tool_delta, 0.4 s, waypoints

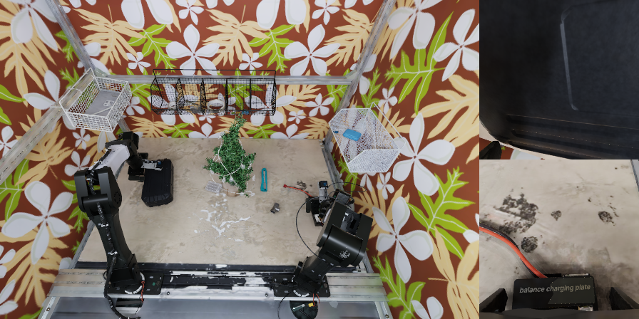R 356 871 478, 1 68 73, 100 -3 1, 90. L -479 826 616, -11 96 24, 5 25 -97, 90. Camera 890, 0 77 64, 100 0 0

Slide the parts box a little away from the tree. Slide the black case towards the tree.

R538489443493496508501 L536490524485509489501
